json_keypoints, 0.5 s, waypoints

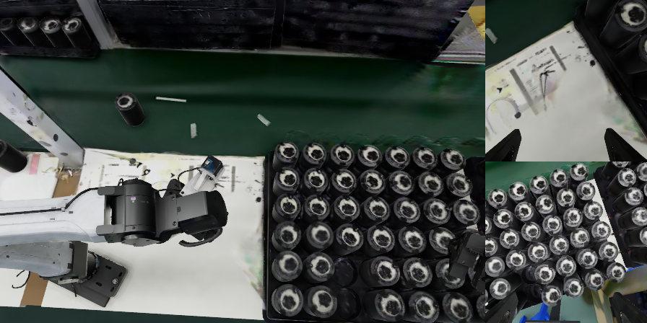R 272 -371 306, 49 0 -87, 1 -100 0, 95. L 218 96 156, 50 -8 -86, -18 -98 -2, 84. Camera 70 -52 801, 38 16 -91, 38 -92 0
{"right": {"points": [213.4, -371.9, 411.0, 270.9, -314.1, 306.0, 272.6, -428.7, 306.4]}, "left": {"points": [157.4, 105.2, 259.2, 208.7, 44.9, 155.2, 227.0, 147.3, 156.8]}}

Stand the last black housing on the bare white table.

{"left": {"points": [254.6, 271.3, 253.0, 313.3, 219.6, 148.2, 312.9, 323.5, 148.3]}}
